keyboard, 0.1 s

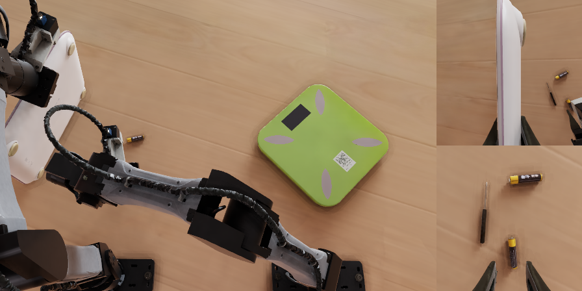R -217 800 233, -4 92 39, 99 -1 13, 33. L -332 586 351, -10 90 44, 92 25 -31, 21. Camera 849, 0 93 36, 100 0 0

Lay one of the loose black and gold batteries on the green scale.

R> f2 x1 L> x21
